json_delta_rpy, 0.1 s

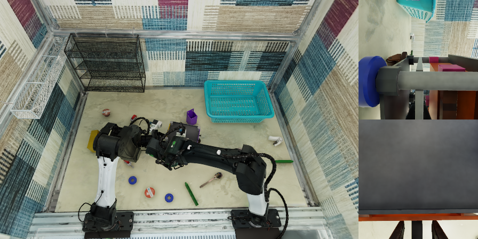R 253 11 129, 54 -15 -83, -26 -97 0, 31. L 347 47 76, 7 -100 -2, 2 -2 100, 6. Camera -168 33 982, 57 -3 -82, -2 -100 1

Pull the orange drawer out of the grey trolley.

{"right": {"position": {"x": -0.2, "y": 0.6, "z": 0.1}}, "left": {"grip": 0.00}}
